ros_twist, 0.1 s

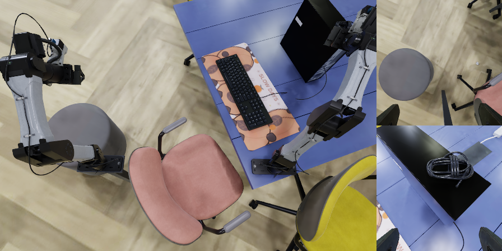R 445 -604 330, 72 -26 -65, -35 -94 -1, 91. L 271 445 303, 47 0 -88, -1 -100 0, 92. Camera -182 -13 978, 36 1 -93, 2 -100 0

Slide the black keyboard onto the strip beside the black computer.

right_twist: {linear: {x: -0.091, y: 0.065, z: -0.024}, angular: {x: 0.08, y: 0.31, z: 0.28}}
right_gripper: {position: 0.092}
left_twist: {linear: {x: 0.000, y: 0.000, z: 0.000}, angular: {x: 0.00, y: 0.00, z: 0.00}}
left_gripper: {position: 0.092}
